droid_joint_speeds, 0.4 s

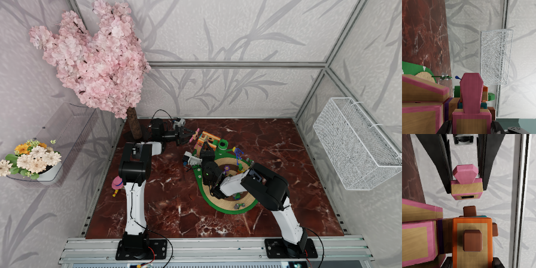R joints 53 126 62 69 49 -90, 414 40 148, 100 8 6, -6 -7 100, 31. L joints -5 131 81 44 82 -83, 480 100 151, 6 -100 -1, -1 -1 100, 31. Camera -128 68 882, 64 -1 -77, -1 -100 0

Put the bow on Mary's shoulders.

[0.00, 0.01, 0.00, 0.03, 0.00, -0.03, 1.00, -0.03, 0.00, 0.00, 0.00, 0.01, -0.01, 1.00]
